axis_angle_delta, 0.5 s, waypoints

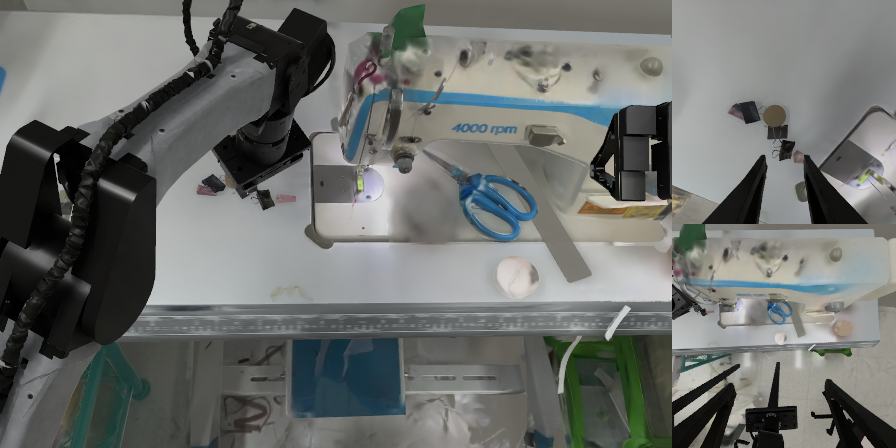R 277 -300 320, 46 -1 -89, -1 -100 0, 93. L 458 29 52, 20 9 -98, 56 -83 4, 39. Camera 5 2 691, 51 -10 -86, -4 -100 9

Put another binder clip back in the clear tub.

right position: 0.0 0.0 0.0
left position: 0.3 1.3 -3.2; rotation: 0.48 0.86 0.20 3.4; gripper: 4.0
